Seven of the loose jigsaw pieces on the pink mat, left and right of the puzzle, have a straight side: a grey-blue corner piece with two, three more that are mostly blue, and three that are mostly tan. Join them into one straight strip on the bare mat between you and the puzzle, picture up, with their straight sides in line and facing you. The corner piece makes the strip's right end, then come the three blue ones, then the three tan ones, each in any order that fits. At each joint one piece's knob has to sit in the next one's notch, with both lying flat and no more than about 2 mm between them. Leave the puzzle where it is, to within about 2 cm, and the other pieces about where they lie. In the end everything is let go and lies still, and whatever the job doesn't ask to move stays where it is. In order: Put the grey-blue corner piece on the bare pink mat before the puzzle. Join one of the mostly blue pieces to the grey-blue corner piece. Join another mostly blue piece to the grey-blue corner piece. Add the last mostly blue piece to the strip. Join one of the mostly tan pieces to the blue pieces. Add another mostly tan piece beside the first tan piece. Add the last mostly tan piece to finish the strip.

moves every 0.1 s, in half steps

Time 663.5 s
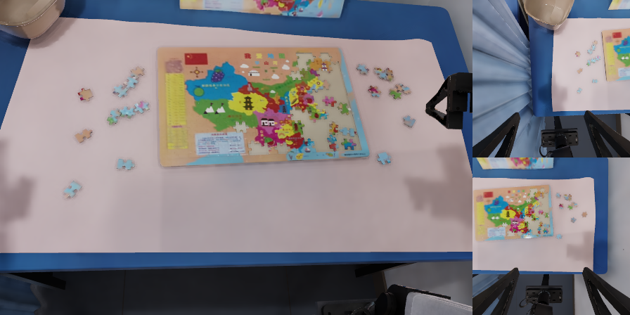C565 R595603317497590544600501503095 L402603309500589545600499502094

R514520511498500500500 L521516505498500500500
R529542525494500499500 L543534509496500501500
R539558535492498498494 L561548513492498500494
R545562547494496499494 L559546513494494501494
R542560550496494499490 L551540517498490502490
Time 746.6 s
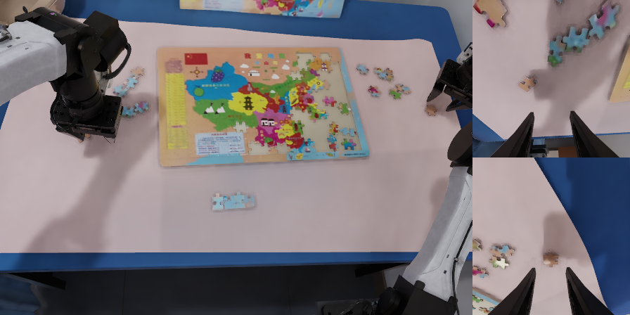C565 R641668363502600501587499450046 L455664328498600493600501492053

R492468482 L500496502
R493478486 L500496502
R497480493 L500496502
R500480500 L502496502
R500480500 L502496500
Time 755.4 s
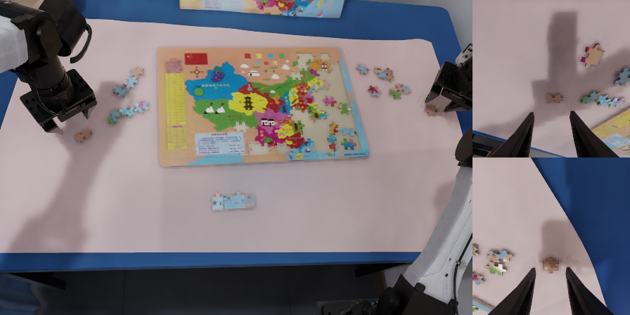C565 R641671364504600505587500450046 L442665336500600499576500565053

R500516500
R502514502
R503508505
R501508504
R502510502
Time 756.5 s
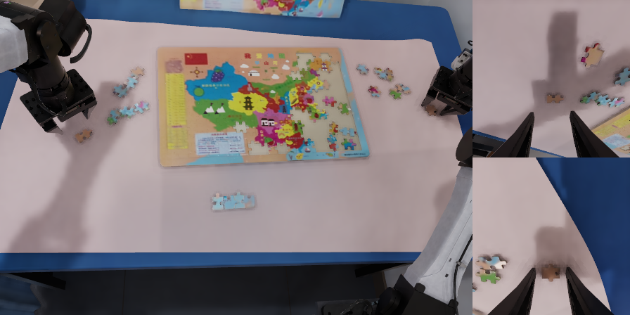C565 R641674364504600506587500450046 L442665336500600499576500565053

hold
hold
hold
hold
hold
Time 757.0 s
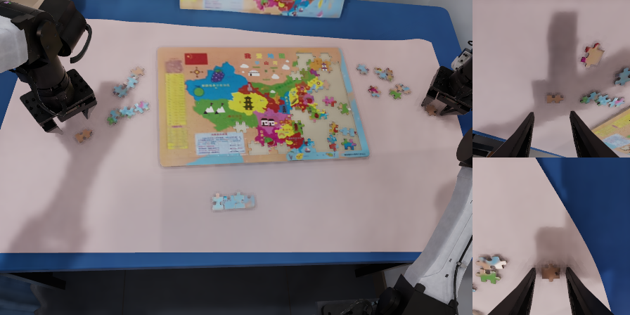C565 R641674364504600506587500450046 L442665336500600499576500565053

hold
hold
hold
hold
R500502500500500502474
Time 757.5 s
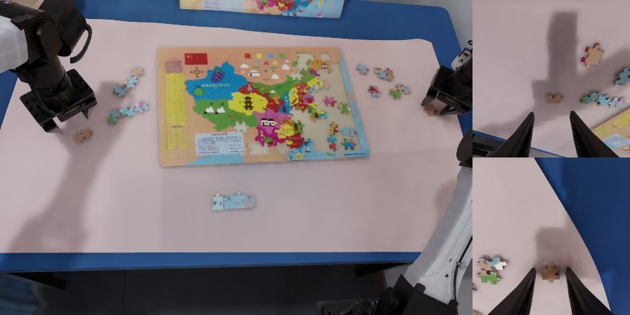C565 R641674365504600507587500450040 L442665336500600499576500565053

R500502500500500502474
R499502496498500502486
R497502493496500501495
R497478493496500501495
R497454493496500501495
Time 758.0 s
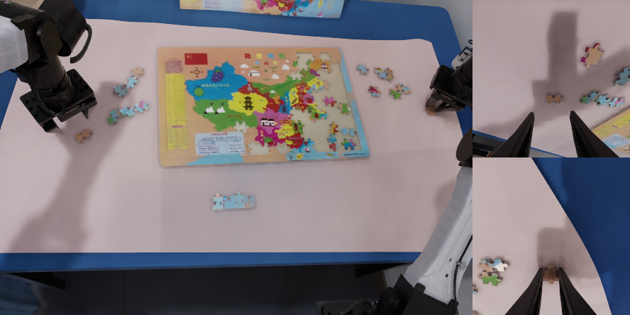C565 R641674365504600507587500450025 L442665336500600499576500565053

R494432489498500502505
R492418482
R482440461496484501500
R476450450496470501500
R471454445498458500500
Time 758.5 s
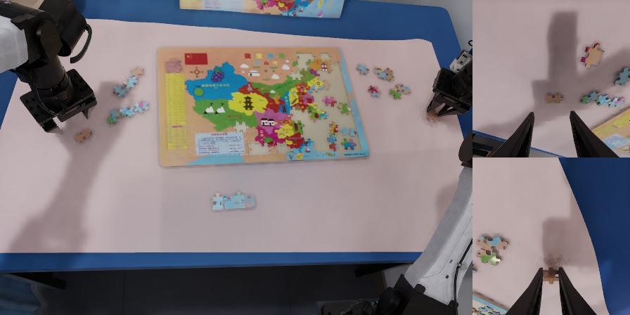C565 R638671358500600499590499457025 L442665336500600499576500565053

R478446458507452495500
R483446468513448495500
R484450468513446495500
R483456468513446497500
R483460468513446497500
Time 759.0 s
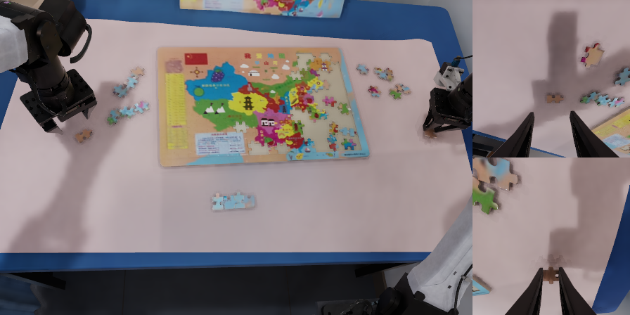C565 R633671346499600497599500486025 L442665336500600499576500565053

R481462465513446499500
R481464465513446499500
R484472468513448499500
R486478472513450499500
R491478486513462499500
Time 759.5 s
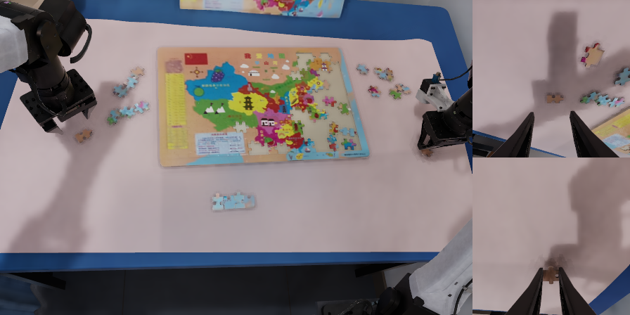C565 R629673336499600496598502517025 L442665336500600499576500565053

R495480495513474499500
R497480503513486499500
R498480502513492499500
R497480503510496500500
R497486503508498500500
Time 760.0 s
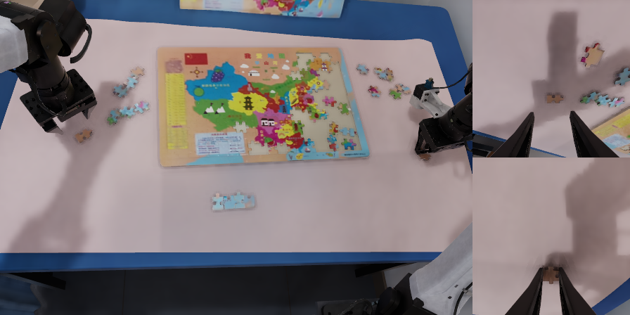C565 R628674336500600498597500526025 L442665336500600499576500565053

R497486503508500502500
R498490502506500501500
R498496502506500501500
R498498502505500503500
R498502502
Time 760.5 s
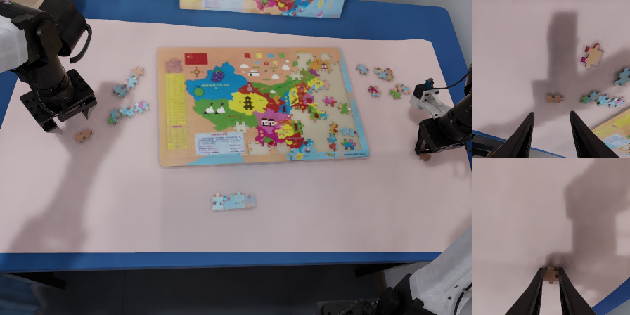C565 R628674336500600499597500526025 L442665336500600499576500565053

R498502502
R498502502
R496502501
R496502501
hold
R498502502
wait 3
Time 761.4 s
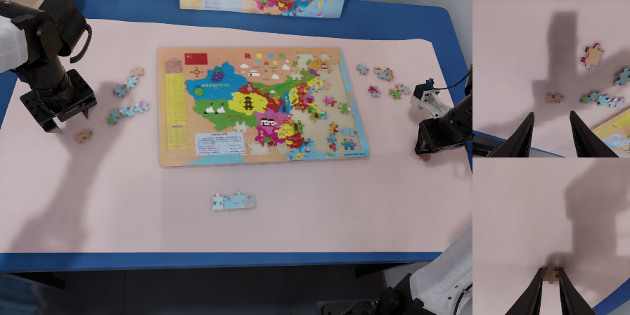C565 R628674336500600500597500526025 L442665336500600499576500565053

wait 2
R498502502
hold
R498500502
R500496500
R500496500504500501514
R500496500504500501506
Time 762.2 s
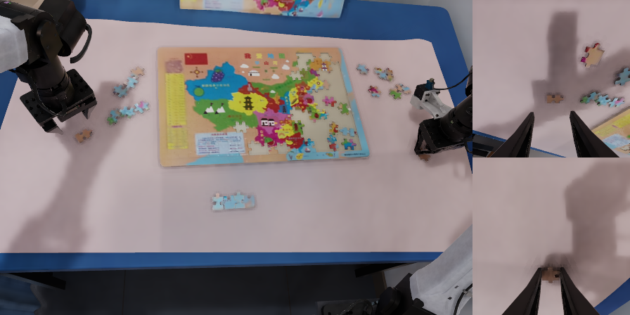C565 R629674336500600501597500526031 L442665336500600499576500565053

R498496500
R495496497
R496496499
R498496500
R498496498
R498502498
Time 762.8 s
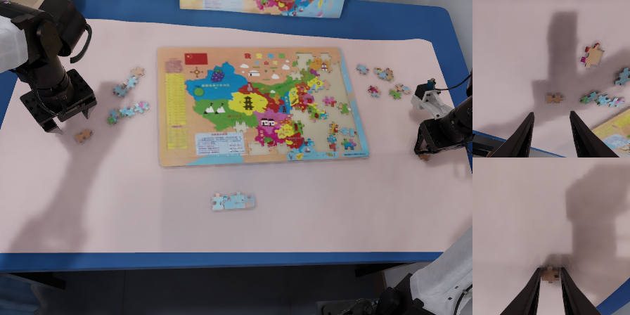C565 R629674336500600502597500526031 L442665336500600499576500565053

R498506498
R498506498
R498506498
R498506498
R498506498
R498506498
R498506498
R498506498
R498506498
R498506498
R498506498
R498506498
R498506498
R498506498
R501500494496500501500
R502494490494500499500
R502494490494500499500
R502494492494502501500
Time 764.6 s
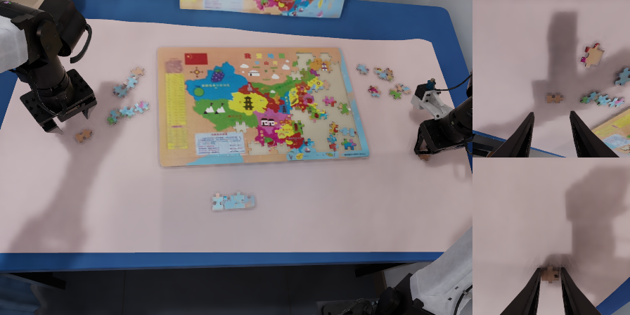C565 R629674336500600502597500526031 L442665336500600499576500565053

R501494494494502501489
R501494494496500501489
R503494497496500499494
R503494497496502499495
R502494498496502499495
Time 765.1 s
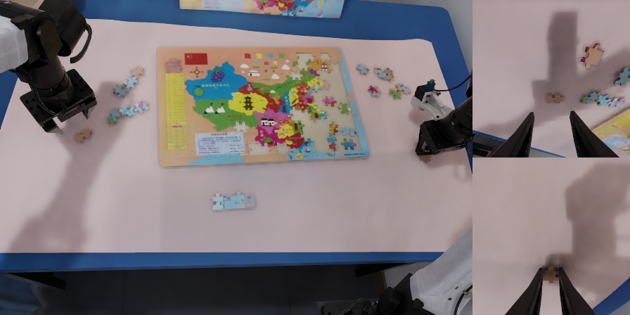C565 R629674335500600501597500526025 L442665336500600499576500565053

R502494500498502500495
R503496503500500500505
hold
R502480502
R502460502
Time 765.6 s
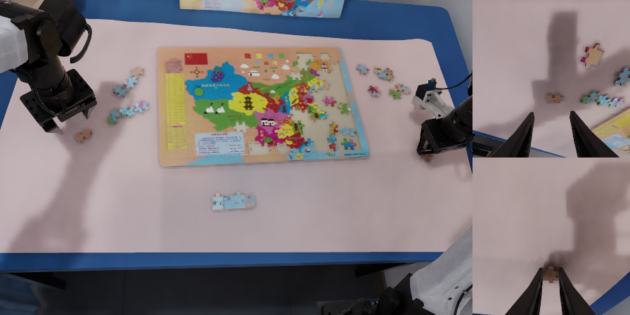C565 R629673335500600500597500526025 L442665336500600499576500565053

R502456502
R498462498
R497474495
R499478496
R500478500
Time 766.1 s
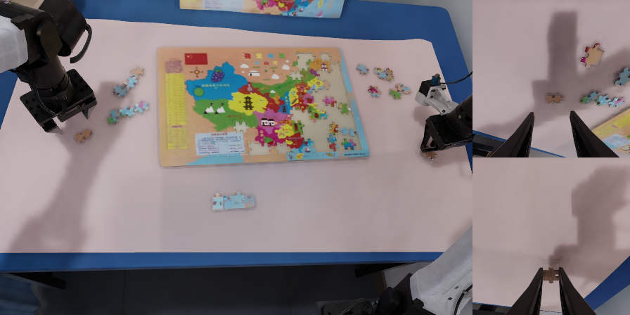C565 R629670335499600498597502526025 L442665336500600499576500565053

R501480504
R501480504507502497500
R503480505507502497500
R503480505507500497500
R501482504
R502488502
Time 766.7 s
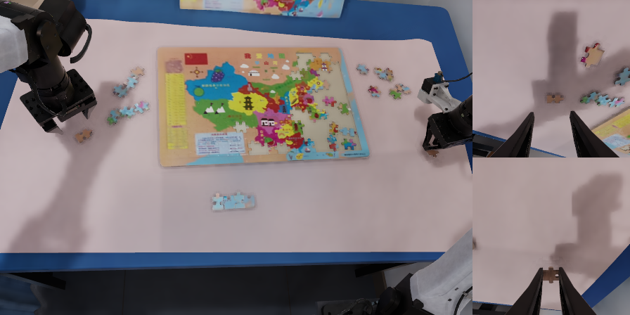C565 R629667335500600500597500526025 L442665336500600499576500565053

R502496500
hold
R500506498
R498506498
R498506498
R498504498
R498504498
R498504498
R498504498
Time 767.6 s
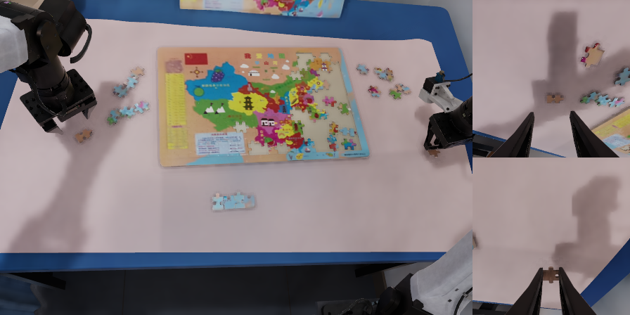C565 R629667335500600500597500526025 L442665336500600499576500565053

hold
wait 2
R477488495498492500500
R452474487498484502500
R429468480500476502500
R412466481502470502500
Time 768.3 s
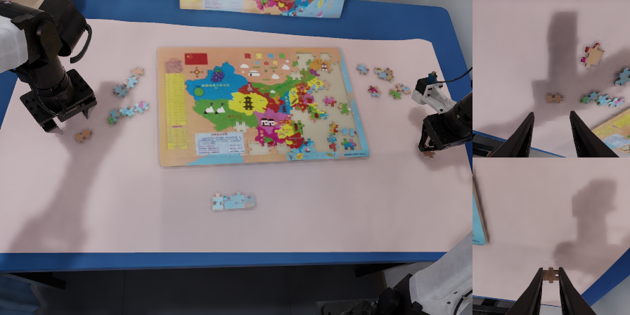C565 R623665333500600500595500532025 L442665336500600499576500565053

R409476478502468502500
R409488476499468504500
R411496476499470504500
R410496480501470504500
R410496482503470505500
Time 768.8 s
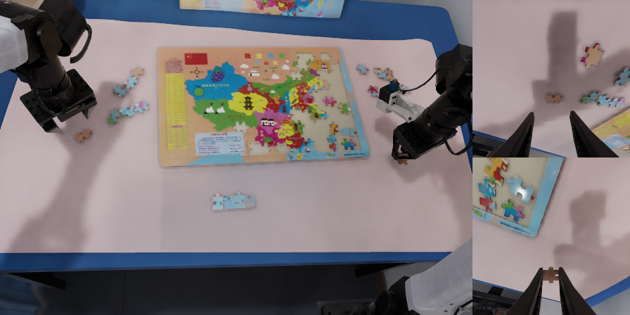C565 R605663327500600497587502550025 L442665336500600499576500565053

R411494487503470505500
R409496486503470505500
R409498484503470507500
R408500482503472507500
R408498482503472507500
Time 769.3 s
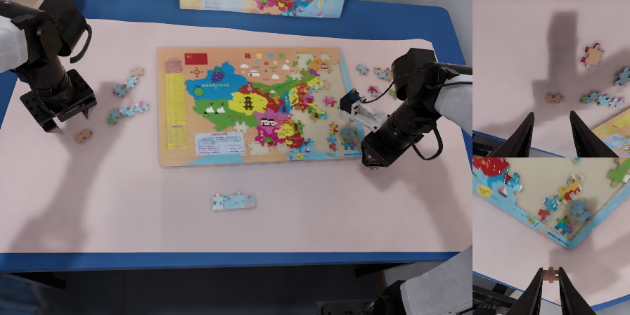C565 R588663323500600498575502566025 L442665336500600499576500565053

R408498482503472507500
R408498482502474509500
R408498480502476509500
R406498479502476509500
R407498478502476509500
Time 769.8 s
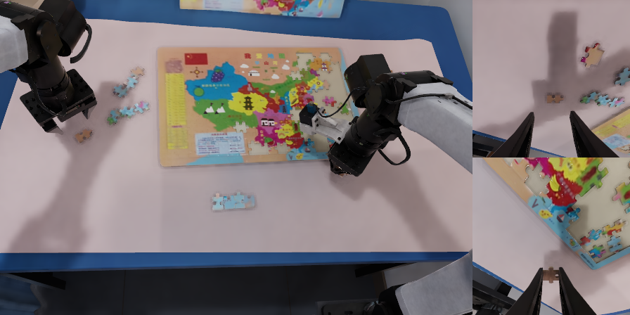C565 R571664319499600498559502580025 L442665336500600499576500565053

R407498478500478508500
R409500478500478508500
R407500478501478506500
R407500478501478506500
R407502478500478508500
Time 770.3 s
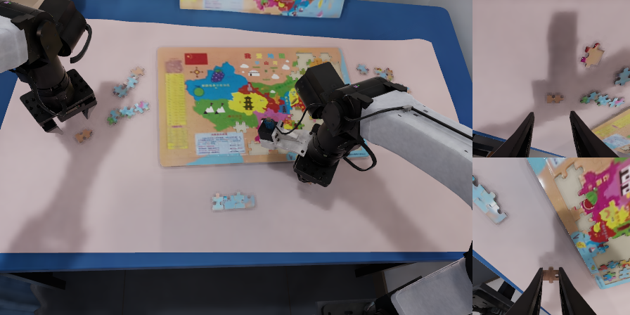C565 R554664314497600499543502590025 L442665336500600499576500565053

R406502479500478508500
R405502483498478508500
R401504485499476506500
R401506485499476506500
R402508481499476506500
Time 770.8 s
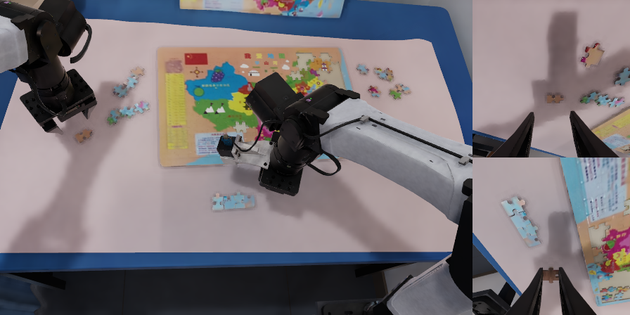C565 R537664309496600500526501597025 L442665336500600499576500565053

R404506479497476505500
R404506481497476505500
R402506479497476505500
R405508475497476505500
R406510473497476505500
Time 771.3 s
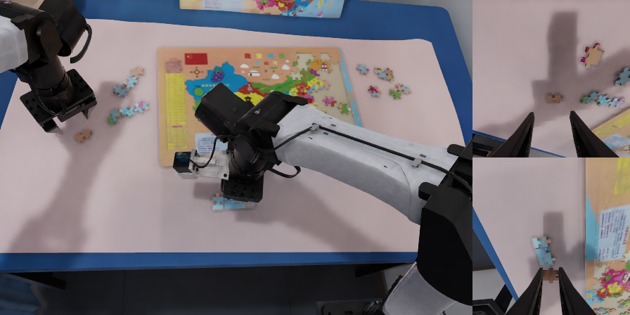C565 R519664306493600500508500600025 L442665336500600499576500565053

R411514474495476503500
R419516476495478503500
R433516479495482503500
R449522481496486501500
R458526485494492501500
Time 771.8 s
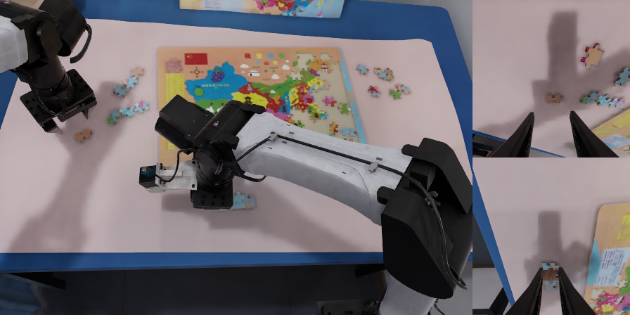C565 R507666302492600500497500600025 L442665336500600499576500565053

R464528488494494501500
R467528491
R473522492
R477518493
R481518494
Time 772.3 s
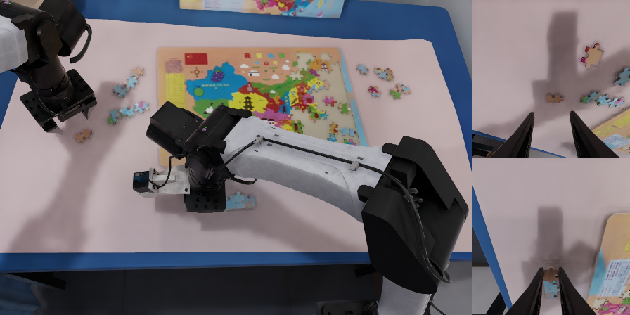C565 R505669302493600499495500600025 L442665336500600499576500565053

R483522492498500502500
R488526491
R490528490
R494530489495500497500
R496532489495500495500
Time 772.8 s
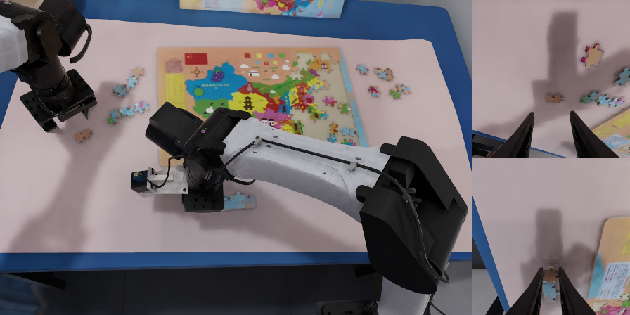C565 R504669302491600500495499600025 L442665336500600499576500565053

R496530489495500495500
R496526489495498497500
R498524489495498497500
R498522489495498497500
R498522489495498497500
R496522489495500497500
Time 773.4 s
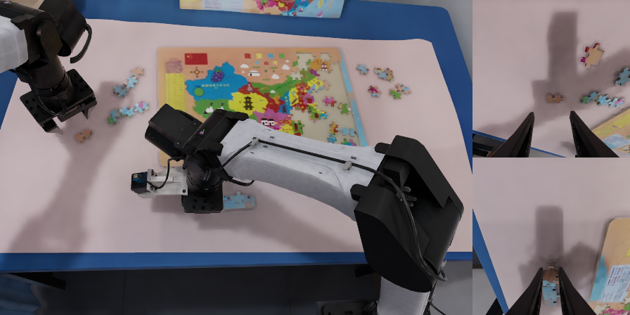C565 R504671302492600500495500600025 L442665336500600499576500565053

R496518491
R496512491
R497502495
R497498497
hold
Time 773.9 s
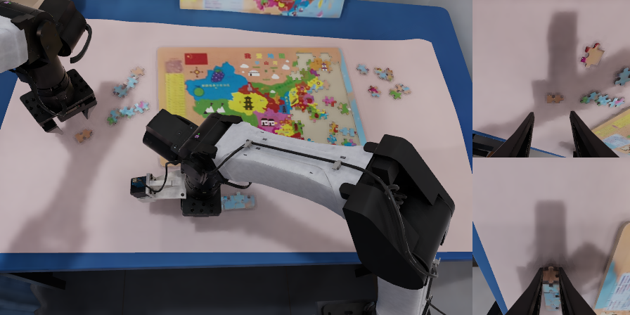C565 R504673301493600498495502600025 L442665336500600499576500565053

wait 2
R500500500
R502504500
R504504501500498498500
R508504500501498496500
R510502500
R514502501502498492500
R518504502502498490500
R520504502502498490500
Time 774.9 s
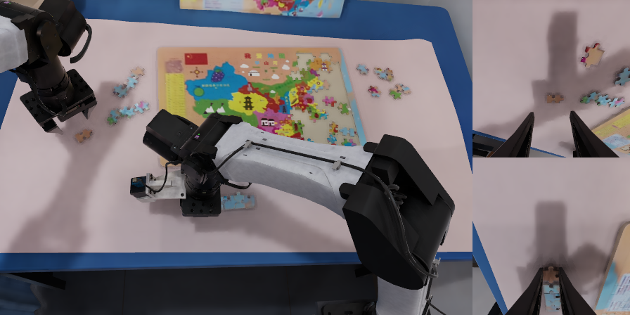C565 R504673301493600498495502600025 L442665336500600499576500565053

R522502503505498489500
R523504505505498489500
R525502506505498487500
R525502506505498487500
R523502505505498489500
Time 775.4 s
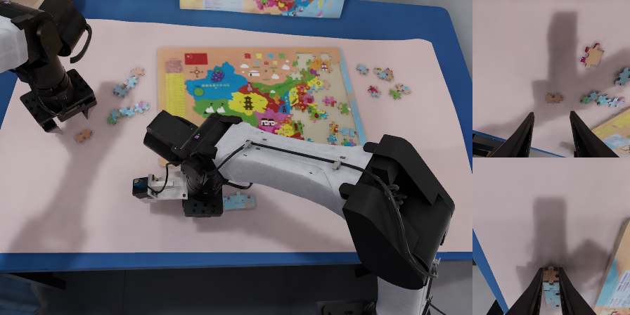C565 R505674301496600499496501600025 L442665336500600499576500565053

R520502504504498491500
R516502503504498493500
R516502503504498493500
R516502503502498492500
R512500503501498494500
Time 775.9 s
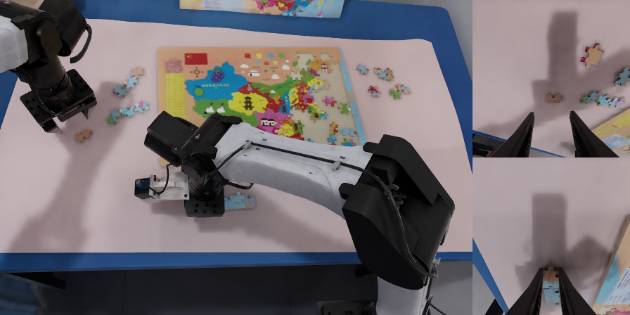C565 R506674301498600500496500600025 L442665336500600499576500565053

R508500502
R503500503
hold
hold
hold
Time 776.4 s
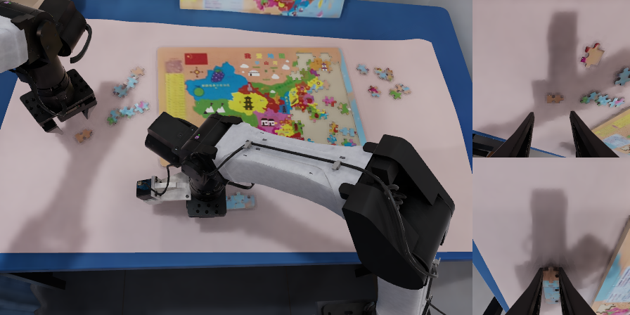C565 R507674301500600500494500600025 L442665336500600499576500565053

hold
R498502502
R498504502
R498504500
R498504502
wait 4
R500500500500500500514 L511522498
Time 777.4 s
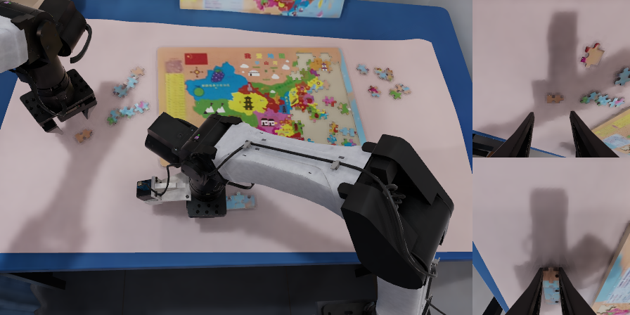C565 R507674301500600500494500600027 L442665336500600499576500565053

R502496500500502500509 L520544494
R502494500500502500517 L520544494
R500490500500500500511 L515534495
R500472500502500500507 L510518500
R500452500 L506508501
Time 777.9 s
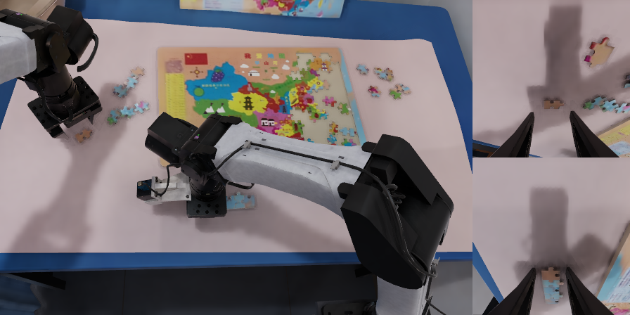C565 R508674301501600500494501600046 L444669335500600499576500565053

R502430498 L504508499
R507414495 L505508497
R535420497502506502505 L503508495
R562428499503512505505 L503506495
R580444501503516505508 L503504497
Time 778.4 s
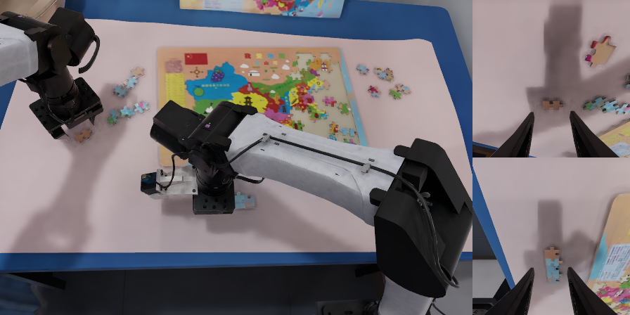C565 R512665301501600500497500600051 L444670335501600499576500565053

R596460502502520502505
R591468504502520502508
R587470505502518502505
R583470506503516503500
R583472506505516505500
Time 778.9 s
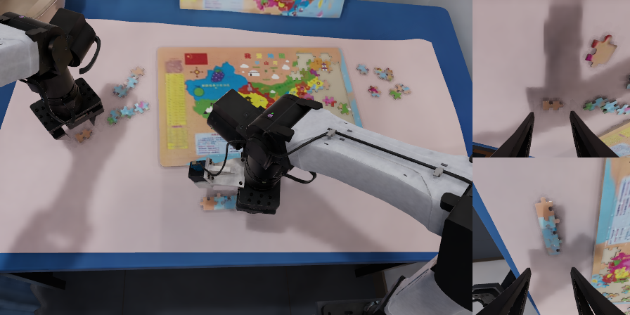C565 R531662302502600498511502599060 L444670335500600499576500565053

R585472504505516505500
R585474506505516505500
R580474507505514503500
R583476506503514503500
R584478502503514503500
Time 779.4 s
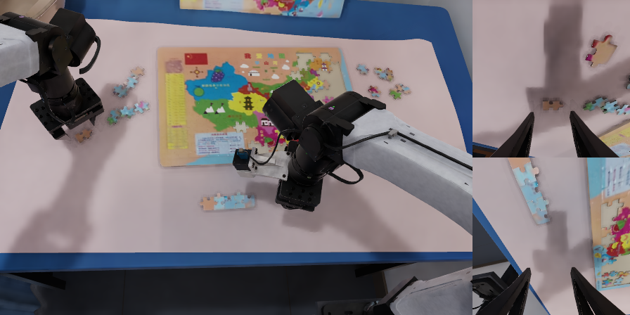C565 R548660304501600499524501597060 L444670335500600499576500565053

R588478501503514503500
R586478498504512501500
R586478498502512500500
R585480496502512500500
R587482496502512500500
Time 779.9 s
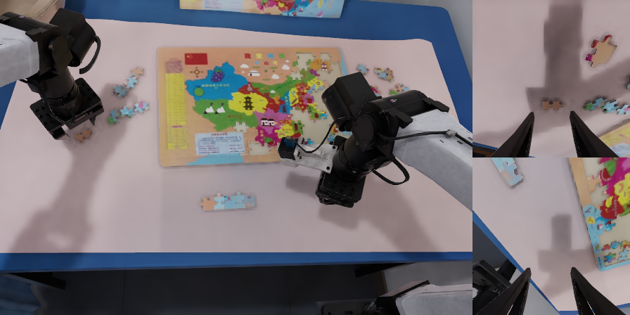C565 R566658306500600499536501593060 L444670335500600499576500565053

R585482494502510500500
R585482494502510500500
R585484494500510500500
R583486494500510500500
R555486492
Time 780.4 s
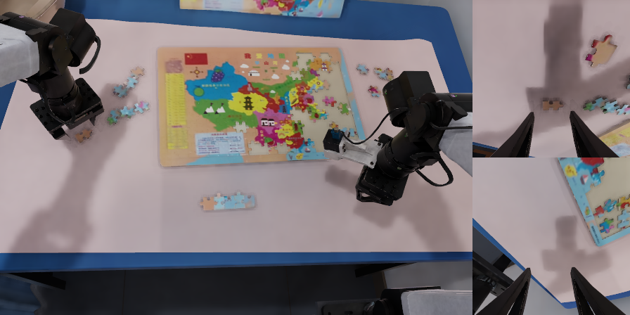C565 R584657307500600499548501588060 L444670335500600499576500565053

R547490492502502500500
R542492493502502498500
R546494496502504500500
R536494496
R525500497502502500500
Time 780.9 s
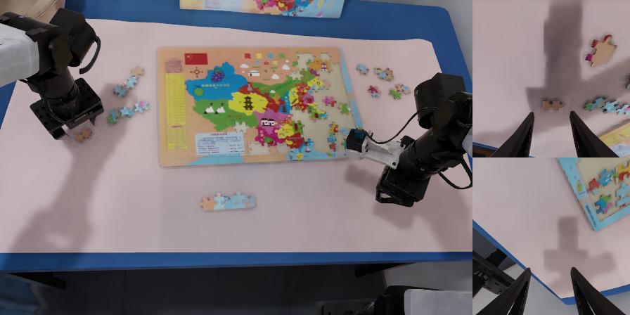C565 R593657307500600498551501586060 L444670335500600499576500565053

R521504498502502498500
R520508500
R519512498502504500500
R517512498
R517510498502504500500
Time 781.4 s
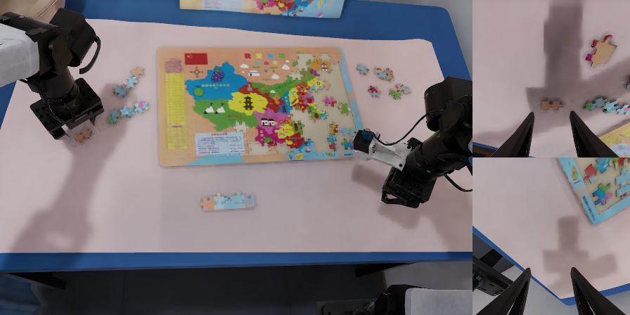C565 R596659307500600499553501585060 L444670335500600499576500565053

R515510499
R513508499
R507504497
R503502497
R501500496
